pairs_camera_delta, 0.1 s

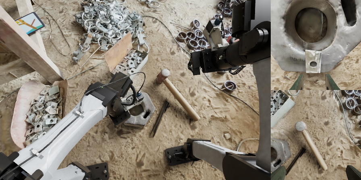R 231 -87 481, -8 -1 100, 99 -14 8, 92. L -60 108 606, 12 39 91, 54 75 -39, 36. Camera 682, 0 -41 -91

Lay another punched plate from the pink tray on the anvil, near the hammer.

R: position x=+0 y=+0 z=+0 | L: position x=-27 y=-17 z=-28 rotation rx=+2.3 ry=+1.0 rz=+3.3 grip=+8
